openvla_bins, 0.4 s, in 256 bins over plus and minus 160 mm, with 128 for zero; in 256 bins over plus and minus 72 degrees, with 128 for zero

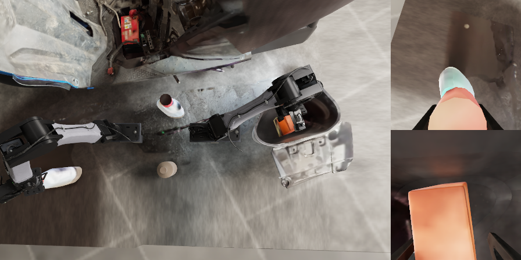R 445 -59 1198, 10 50 86, -97 24 -3, 80. L -679 218 1054, -43 18 89, -25 -96 8, 48. Camera 1362, -7 -13 -99

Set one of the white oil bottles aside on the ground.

108 120 68 122 121 112 222 128 128 128 128 128 128 17
